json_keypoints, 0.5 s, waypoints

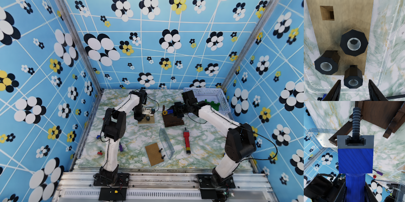R 376 -44 178, 29 67 -69, -82 -20 -54, 26. L 392 168 73, -1 1 -100, -100 -9 1, 40. Camera -124 65 896, 64 1 -77, 1 -100 0
{"right": {"points": [341.6, -123.7, 260.1, 395.0, -39.0, 190.1, 357.4, -48.2, 165.4]}, "left": {"points": [393.5, 165.9, 192.5, 362.3, 164.9, 72.8, 422.2, 170.2, 72.3]}}

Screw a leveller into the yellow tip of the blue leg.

{"right": {"points": [341.9, -123.7, 260.2, 384.6, -41.6, 183.2, 368.2, -45.6, 172.5]}, "left": {"points": [394.2, 165.4, 181.9, 363.9, 164.2, 61.9, 424.4, 169.1, 62.0]}}
